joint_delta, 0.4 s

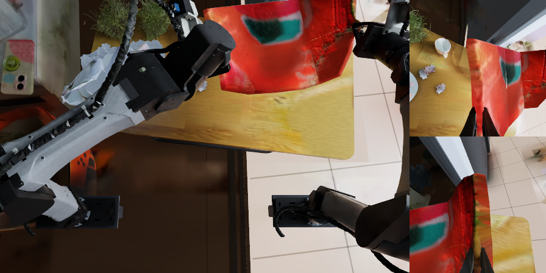R joints -18 77 68 -29 -26 0, 392 -357 264, 80 21 -56, 6 -96 -28, 9. L joints -55 98 98 -45 -23 -61, 323 -32 289, 69 -32 -65, 7 -87 49, 9. Camera -2 0 871, 23 -3 -97, 0 -100 3

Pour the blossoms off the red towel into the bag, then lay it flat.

R419569437535504351491 L437720658351452399491
